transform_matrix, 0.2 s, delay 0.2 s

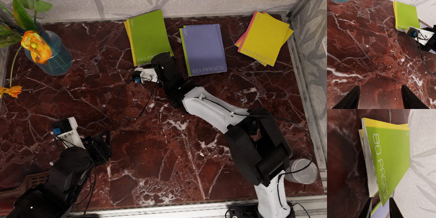R 533 -25 52, 80 12 -58, 58 8 81, 27. L 259 177 144, 74 -18 -65, 17 -89 43, 62. Camera 154 8 758, 27 -3 -96, -6 -100 2
right matrix: -0.142 0.577 0.804 0.533 0.990 0.079 0.118 -0.025 0.004 0.813 -0.583 0.052; gripper: 0.027
left matrix: 0.654 0.166 0.738 0.259 0.425 -0.887 -0.177 0.177 0.625 0.430 -0.651 0.144; gripper: 0.062

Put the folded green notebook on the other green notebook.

right matrix: -0.117 0.635 0.763 0.457 0.993 0.094 0.074 -0.049 -0.025 0.766 -0.642 0.080; gripper: 0.050
left matrix: 0.653 0.167 0.739 0.259 0.426 -0.888 -0.176 0.177 0.627 0.429 -0.651 0.144; gripper: 0.061
